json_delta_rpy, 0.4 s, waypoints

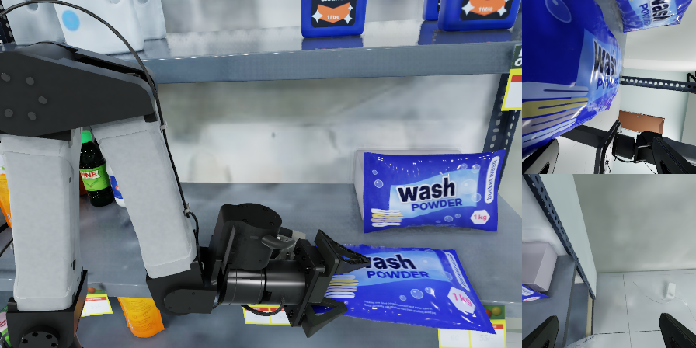R 271 -597 318, 84 -2 -54, -3 -100 -1, 92. L 141 -61 69, 36 -88 -33, 11 -31 95, 85. Camera -242 -2 440, 88 14 -45, 13 -99 -6

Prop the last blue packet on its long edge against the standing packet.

{"right": {"position": {"x": 0.0, "y": 0.0, "z": 0.4}, "rotation": {"roll": 0.0, "pitch": -0.1, "yaw": 0.0}}, "left": {"position": {"x": -6.0, "y": 7.0, "z": -11.6}, "rotation": {"roll": 1.3, "pitch": 0.9, "yaw": -0.2}, "grip": 0.93}}
